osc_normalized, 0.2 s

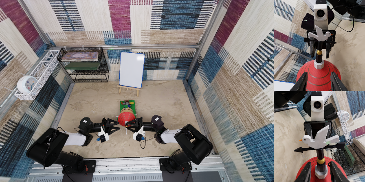R 199 -11 165, 9 100 -3, 48 -2 88, 30. L 200 61 164, 6 -100 1, -46 -3 -89, 41. Camera -107 -65 902, 62 -1 -78, -2 -100 -1

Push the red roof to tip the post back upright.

[0.016, -0.019, 0.003, 0.003, -0.007, -0.006, 0.35, 0.000, 0.000, 0.000, 0.000, 0.000, 0.000, 0.10]
